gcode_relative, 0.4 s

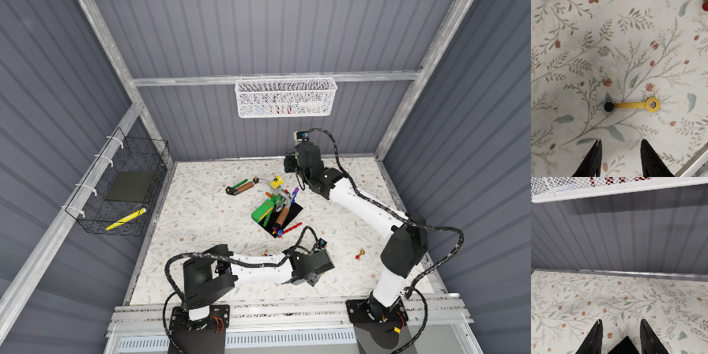R 479 -35 303, 90 22 -38, 17 -97 -14, 33. L 139 -87 57, 34 -34 -88, -66 -75 3, 35. Camera -118 74 898, 64 -1 -77, -3 -100 -1

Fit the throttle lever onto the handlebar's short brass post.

T1 G91 G1 X0.0 Y0.0 Z0.0 A0.0 B0.0 C0.0 S33.6
T2 G91 G1 X0.6 Y-0.2 Z0.0 A0.0 B0.2 C0.2 S35.8
